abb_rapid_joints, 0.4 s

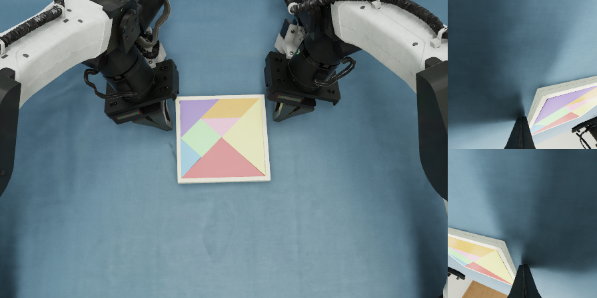R joints 25 127 91 -62 -25 23, 317 -87 14, -29 33 -90, -6 -94 -33, 0. L joints -26 123 86 -58 27 -31, 302 78 14, -28 -37 -89, 15 -93 34, 0. Camera 2 1 853, 30 -1 -96, 0 -100 1
T_ROB_R: MoveAbsJ [24.8,126.6,91.2,-62.3,-24.6,23.5], vmax, fine, tool0;
T_ROB_R: g_MoveTo 0.0;
T_ROB_L: MoveAbsJ [-26.1,123.4,85.6,-57.9,26.6,-30.6], vmax, fine, tool0;
T_ROB_L: g_MoveTo 0.0;

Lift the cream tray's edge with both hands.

T_ROB_R: MoveAbsJ [25.5,127.3,90.8,-60.8,-24.7,25.3], vmax, fine, tool0;
T_ROB_L: MoveAbsJ [-26.7,125.0,86.3,-56.8,25.9,-30.9], vmax, fine, tool0;
